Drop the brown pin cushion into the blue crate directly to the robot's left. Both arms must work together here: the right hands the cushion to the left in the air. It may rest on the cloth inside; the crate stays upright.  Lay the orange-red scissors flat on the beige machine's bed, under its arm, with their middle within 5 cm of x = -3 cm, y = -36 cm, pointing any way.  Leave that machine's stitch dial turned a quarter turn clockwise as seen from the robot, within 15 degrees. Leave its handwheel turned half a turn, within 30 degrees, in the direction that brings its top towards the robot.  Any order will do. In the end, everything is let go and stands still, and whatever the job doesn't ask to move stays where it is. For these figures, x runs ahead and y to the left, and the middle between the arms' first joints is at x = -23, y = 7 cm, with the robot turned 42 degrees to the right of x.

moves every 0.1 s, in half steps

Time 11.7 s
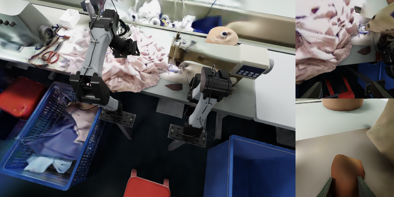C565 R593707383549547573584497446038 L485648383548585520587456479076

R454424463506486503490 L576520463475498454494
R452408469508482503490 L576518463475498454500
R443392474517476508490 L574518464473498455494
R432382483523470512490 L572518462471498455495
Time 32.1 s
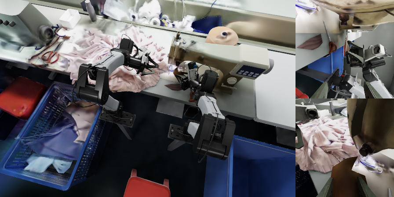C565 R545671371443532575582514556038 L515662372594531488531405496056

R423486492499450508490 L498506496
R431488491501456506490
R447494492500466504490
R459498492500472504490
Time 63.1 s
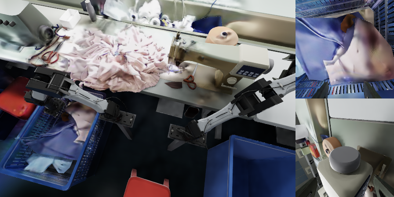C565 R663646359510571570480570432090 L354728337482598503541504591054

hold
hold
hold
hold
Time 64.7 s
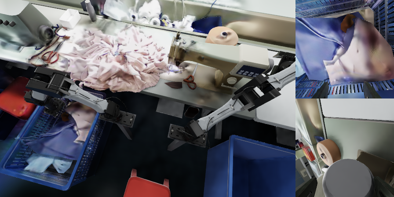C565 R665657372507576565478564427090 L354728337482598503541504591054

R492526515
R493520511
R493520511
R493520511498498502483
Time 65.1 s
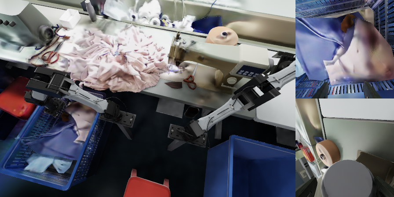C565 R665658372507577563477563426087 L354728337482598503541504591054

R493518509498498502483
R493514513502496502491
R493514513502496502491
R493514513500496502491
R493514513512496499490
R493512513524496495490
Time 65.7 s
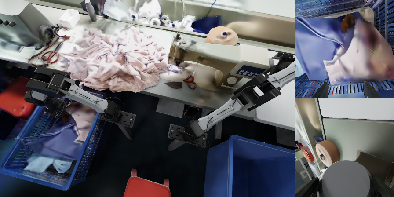C565 R665658372508575566477566428084 L354728337482598503541504591054

R491512513539496492490
R492510515551496488490
R492510515561496485490
R492508517565496485490
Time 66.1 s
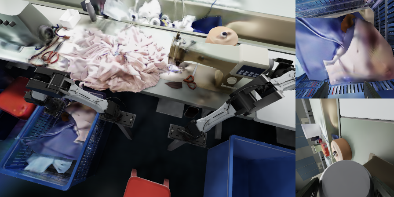C565 R665658372514549586484587453083 L354728337482598503541504591054

R490506519565496485490
R492504519563498485490
R494502519557502488490
R494500519555504488490
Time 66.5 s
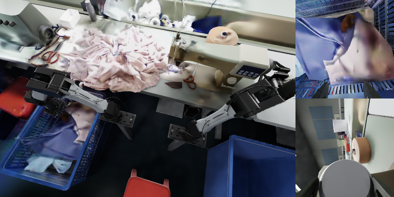C565 R665658372515509599495600492083 L354728337482598503541504591054

R496498521547504491490
R498498520542506493490
R498496520532506495490
R498494520526506497490
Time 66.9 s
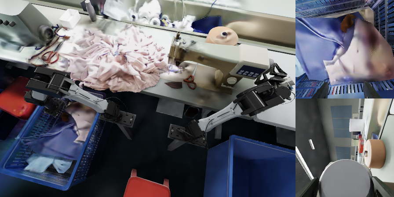C565 R665658372515485598502599515083 L354728337482598503541504591054

R498494520514506498490
R498494520508504501490
R498492520
R498492520
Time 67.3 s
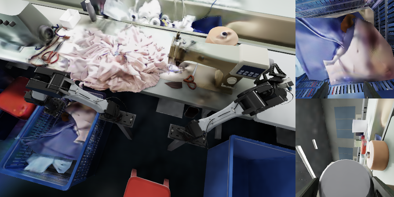C565 R665658372515482597503598518083 L354728337482598503541504591054

R498492520
R498492520
R498492520
R500492518
R500492518
R498492520
R498492520
R500492518
R498492520
R498492520504504500514
R500492518504504500509
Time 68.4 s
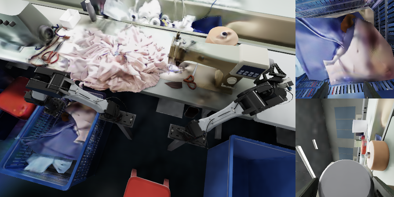C565 R664658373515481597503598518088 L354728337482598503541504591054

R500492518504504500507
R512494497502506500500
R511494495
R508494495
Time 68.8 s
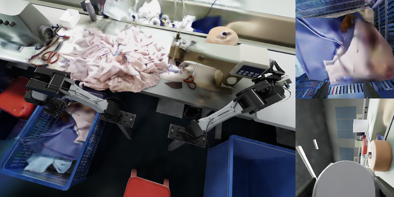C565 R664658375516480597503598519091 L354728337482598503541504591054

R515498490
R523500487
R532506480
R539512474
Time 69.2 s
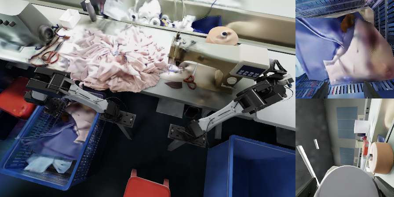C565 R667657376516479596505598521091 L354728337482598503541504591054

R541512467
R537510468
R523508473492498505500
R514508480487498505500
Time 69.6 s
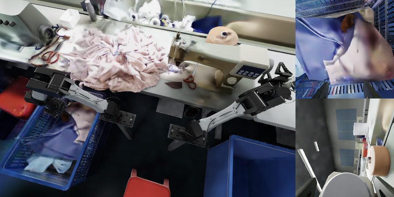C565 R672659373518481597500598519091 L354728337482598503541504591054

R504506481476498505500
R498486478472500497500
R487456469466500488500
R482432464465498478500
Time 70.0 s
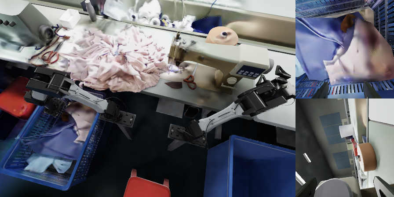C565 R674667372520505598480598499091 L354728337482598503541504591054

R480430462461496474500
R486432465457496473500
R495428474456494469500
R506422483456496465500
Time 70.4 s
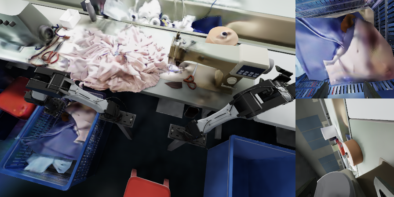C565 R671666369515534593470591472091 L354728337482598503541504591054

R514430496454496465500
R515444506452496469500
R514462519455494475500
R517494522454494483500
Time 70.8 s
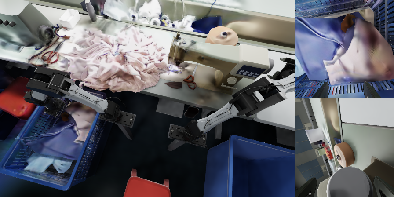C565 R671657370516556582477582448091 L354728337482598503541504591054

R519522512457498493500
R519528506459500496500
R516516500469500495500
R514504498477500492500
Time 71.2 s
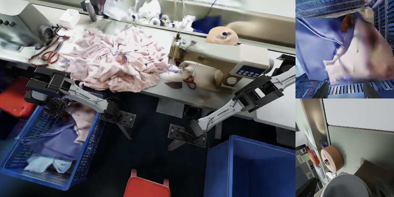C565 R672660372514572568476569432091 L354728337482598503541504591054

R510500497487498493500
R506500497494498497500
R496502500
R488504503500496502500
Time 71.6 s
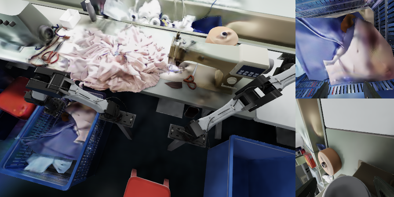C565 R673660371516575564477566428091 L354728337482598503541504591054

R477504507502494504500
R469504507503492508500
R458502507503490510500
R454488507505490508500
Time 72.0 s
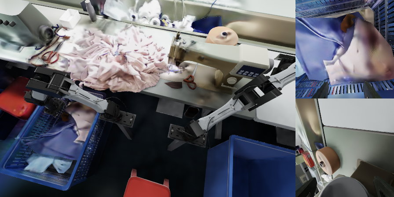C565 R671663373513576563476564427091 L354728337482598503541504591054

R453486507507490507500
R454474507509490505500
R456466505508490503500
R454466505509490505500
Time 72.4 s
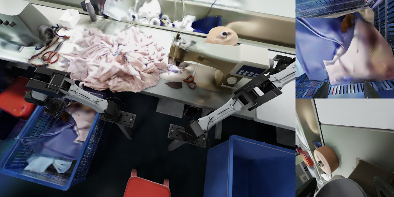C565 R670665373511577563475564427092 L354728337482598503541504591054

R456466507508488503500
R458464507510488503500
R458464507510488501500
R458464507510488501500
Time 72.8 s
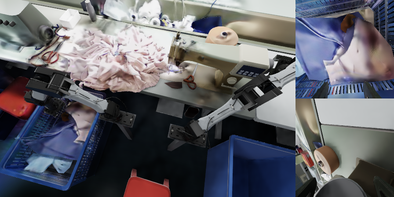C565 R670665373512577563475564427092 L354728337482598503541504591054

R456464507508488503500
R461466508508488503500
R461468510510486503500
R461468510510486503500
R461468510510486503500
R461468510510486503500
R461468510510486503500
R461468510510486503500
R461468510510486503500
R461468510510486503500
R461468510510486503500
R500500500500500500500
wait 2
R496498500
R500494498
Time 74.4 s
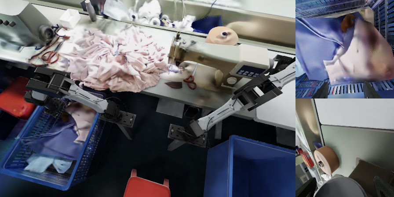C565 R670665372512577563475564427092 L354728337482598503541504591054

R506490497502498500500
R508482497504496498500
R512480499508494495500
R516484500508494495500
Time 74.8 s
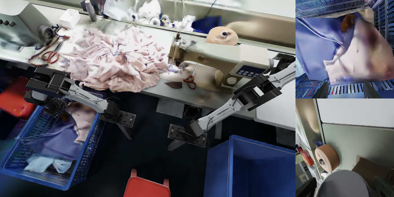C565 R669661372512577563477564427092 L354728337482598503541504591054

R516492498508496497500
R516500496
R516508496
R518508496
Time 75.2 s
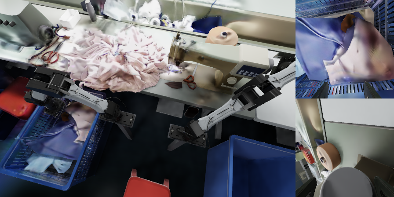C565 R668659373511576564479565427092 L354728337482598503541504591054

R517508494
R517508494
R517508494
R516508496
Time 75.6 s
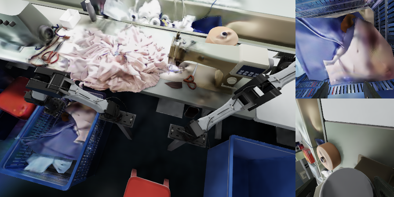C565 R668660373511575565479566428092 L354728337482598503541504591054

R513506495
R510500495
R506496497
R502496500
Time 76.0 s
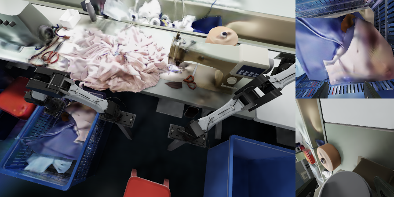C565 R670660372511575565478566428092 L354728337482598503541504591054

hold
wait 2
R494500501
R488500503
R478502504498498504500
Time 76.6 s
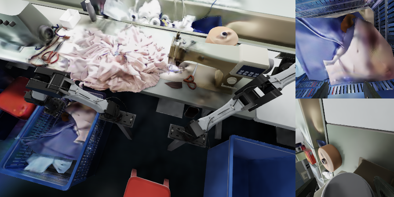C565 R671660373512574566479567429092 L354728337482598503541504591054

R464506504499496508500
R460500504499496506500
R456494507499496506500
R461476508
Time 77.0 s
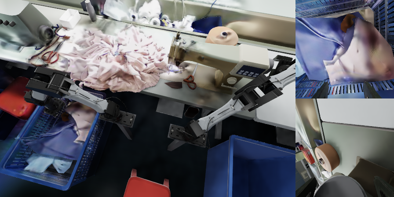C565 R670664373509575565477565428092 L354728337482598503541504591054

R459472509
R459472509
R459472509
R461472508500494502500
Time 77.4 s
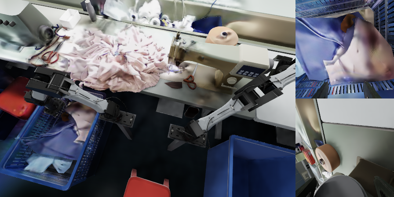C565 R670664373510575565476566429092 L354728337482598503541504591054

R461472508500494500500
R461472510502492500500
R461472510500492500500
R465472510502492500500
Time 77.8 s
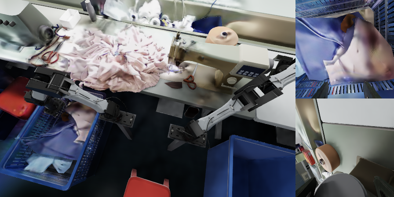C565 R669663372511575565476565428092 L354728337482598503541504591054

R467478514502492500500
R471484515504492500500
R475488515504492502500
R479494514504492502500
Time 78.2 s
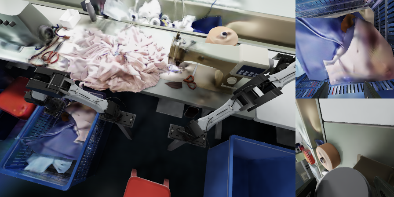C565 R665661373510575565478565428092 L354728337482598503541504591054

R483500514502492504500
R500500500
R500500500500500500500
hold
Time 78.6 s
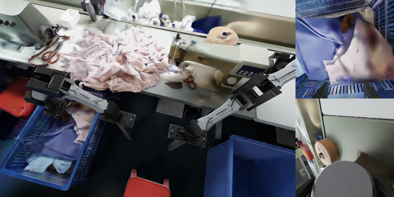C565 R664660374507575566481566427092 L354728337482598503541504591054

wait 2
R506502499500506504500
R514502500503508506500
R516502500503510506500
R520502500503510506500
R518502500503510506500
R520502500503510506500
R518502502503510506500
R518502502503510506500
R520504502503510506500
R520502502505510506500
R520502502504510504500
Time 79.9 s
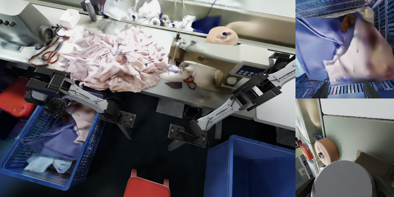C565 R663660373507575566481565427092 L354728337482598503541504591054

R518504502503510506500
R516504500503508506500
R516506500502506504500
R516516498
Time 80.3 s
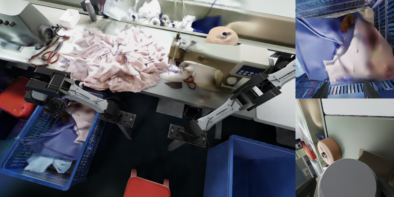C565 R663658374507574567478567429092 L354728337482598503541504591054

R516518496
R513516495
R513512493
R511508491495502494500
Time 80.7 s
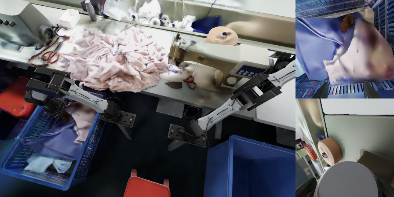C565 R664660375506573568476567430092 L354728337482598503541504591054

R509506491496502496500
R509508489496502496500
R507506491
R505506491
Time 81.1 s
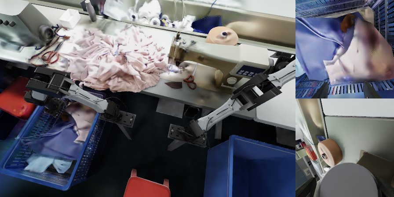C565 R665660375507574567476567429092 L354728337482598503541504591054

R503506492
R501506494
R500504496
R498504498
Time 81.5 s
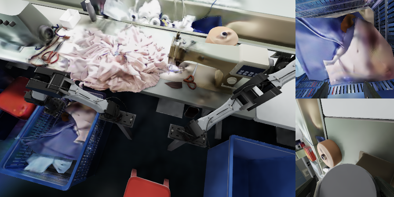C565 R665660374508574567477567429092 L354728337482598503541504591054

R498504498
R498504498
hold
hold
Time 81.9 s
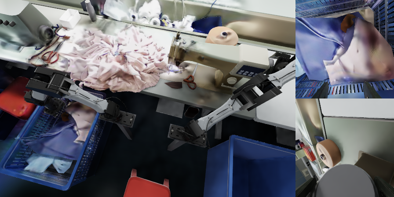C565 R665661374507574566477566428092 L354728337482598503541504591054

hold
hold
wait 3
R500496500500500500481
R500496500500500500481
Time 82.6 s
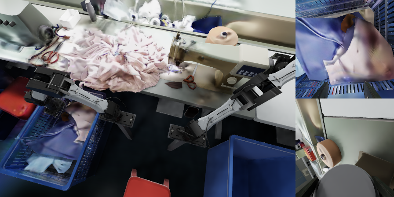C565 R665661375507574567477566429084 L354728337482598503541504591054

R498498498500500500490
R500498498500500500490
R500498498500500500490
R500498500510500497490
R500496500521500494490
R498496502537500490490
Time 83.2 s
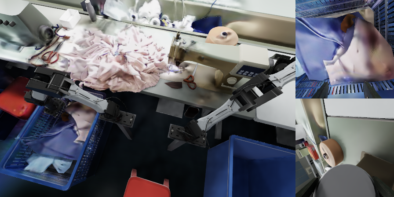C565 R665661375509568573479572434084 L354728337482598503541504591054

R498494502549500489490
R496494502559500486490
R496494502561500485490
R496494502561500487490
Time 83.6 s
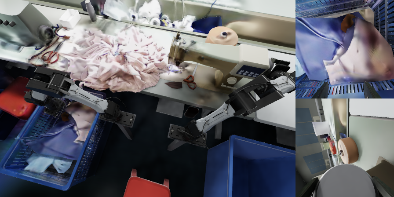C565 R665660375514537592487593465084 L354728337482598503541504591054

R496494500561500487490
R498496500557502488490
R498496500555500490490
R498498500549498493490
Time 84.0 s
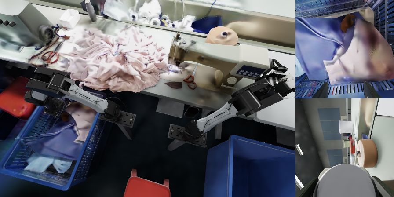C565 R665658376517499599498600501084 L354728337482598503541504591054

R500498500542498493490
R500498502530500497490
R502500502522500500490
R502500502512500501490
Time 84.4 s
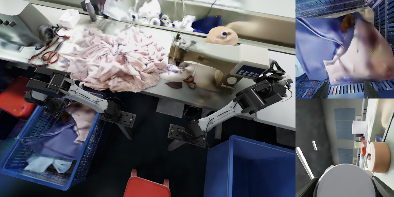C565 R665658375517481597503598518084 L354728337482598503541504591054

R502500502506498503490
hold
hold
R500500502502498502514
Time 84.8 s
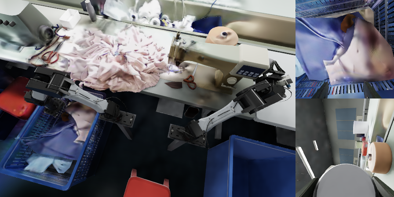C565 R665658375517480596504598519084 L354728337482598503541504591054

R500500502502498502509
R500500502502498502507
R502504502
R502502502
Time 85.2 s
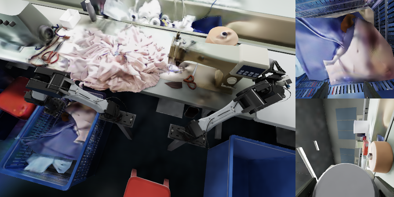C565 R665658375517480596501598520091 L354728337482598503541504591054

hold
R510494495
R515494488499500494500
R526498481
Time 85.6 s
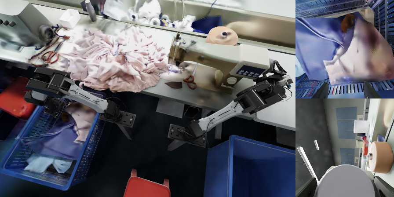C565 R666657375516479597503598520091 L354728337482598503541504591054

R534502476
R532504478
R528506481
R518504484494500503500
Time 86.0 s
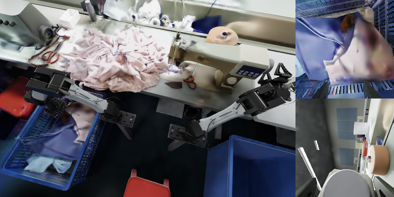C565 R671658371517480596504598520091 L354728337482598503541504591054

R510504483490500503500
R502500478482500504500
R495488472478500498500
R484464466471498491500
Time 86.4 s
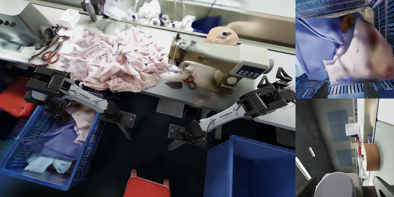C565 R675665368519494598488599508091 L354728337482598503541504591054

R476444462468498483500
R472436461463496478500
R472438463461494476500
R483430470459490470500
